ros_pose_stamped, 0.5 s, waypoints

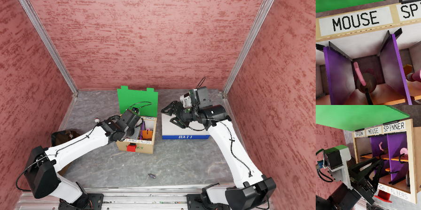R 294 -105 315, 35 71 -61, -16 -60 -79, 64. L 310 63 157, 53 -18 -83, -30 -95 1, 21. Camera -117 -56 892, 63 0 -77, 0 -100 1
right_pose: {position: {x: 0.2936, y: -0.1052, z: 0.3147}, orientation: {x: -0.884, y: 0.151, z: -0.128, w: 0.423}}
right_gripper: {position: 0.0638}
left_pose: {position: {x: 0.3104, y: 0.0627, z: 0.1575}, orientation: {x: 0.945, y: -0.145, z: 0.290, w: 0.051}}
left_gripper: {position: 0.0210}

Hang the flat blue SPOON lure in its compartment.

right_pose: {position: {x: 0.3940, y: -0.2506, z: 0.2488}, orientation: {x: -0.928, y: 0.149, z: -0.254, w: 0.226}}
right_gripper: {position: 0.0645}
left_pose: {position: {x: 0.3043, y: 0.0643, z: 0.2147}, orientation: {x: 0.945, y: -0.147, z: 0.288, w: 0.046}}
left_gripper: {position: 0.0220}
